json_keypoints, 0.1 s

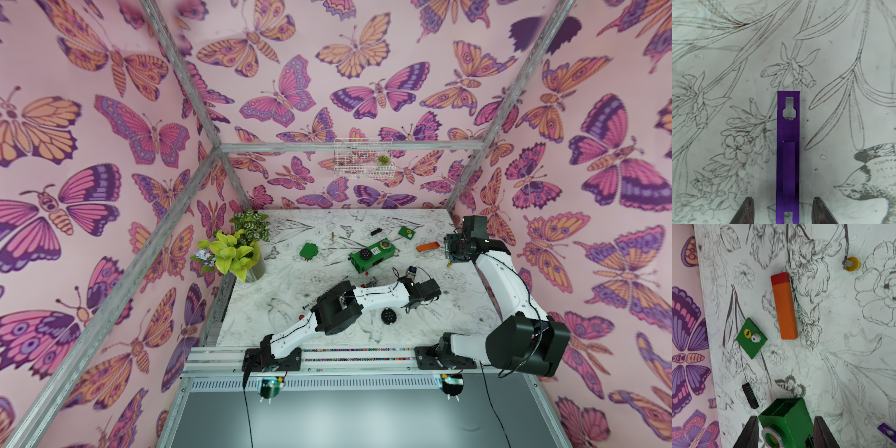R 340 -359 202, 56 -9 -82, -83 -4 -56, 33. L 225 -194 38, 46 -15 -88, -37 -93 -4, 33. Camera -114 77 889, 65 0 -76, -1 -100 0
{"right": {"points": [272.7, -347.9, 300.8, 362.3, -357.6, 217.2, 318.6, -359.6, 187.4]}, "left": {"points": [170.3, -176.2, 143.6, 215.4, -218.6, 37.4, 235.0, -169.4, 39.4]}}

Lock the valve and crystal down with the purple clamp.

{"right": {"points": [272.4, -347.8, 300.6, 362.4, -357.5, 217.3, 317.9, -359.6, 187.0]}, "left": {"points": [182.5, -180.2, 135.6, 228.3, -225.7, 30.9, 248.3, -175.8, 31.8]}}
